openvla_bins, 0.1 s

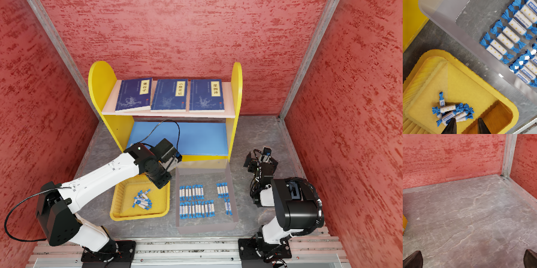R 281 106 908, 20 -59 78, 98 19 -10, 93. L -160 192 786, 7 49 87, 70 60 -39, 20. Camera 887, -1 -63 -77

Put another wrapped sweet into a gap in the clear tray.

128 128 128 128 128 128 255 119 129 129 127 139 136 58
